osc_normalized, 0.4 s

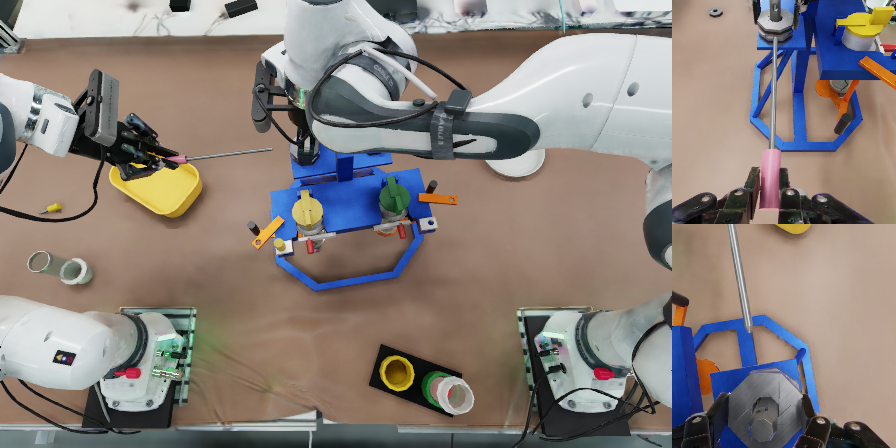R 374 107 302, 0 17 -98, 100 -1 -1, 58. L 332 367 331, 10 -59 -80, -99 -16 0, 16. Camera -14 30 934, 33 2 -94, 0 -100 -2

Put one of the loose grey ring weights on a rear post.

[0.000, -0.006, -0.007, 0.000, 0.000, 0.000, -0.74, 0.000, 0.000, 0.000, 0.000, 0.000, 0.000, 0.99]
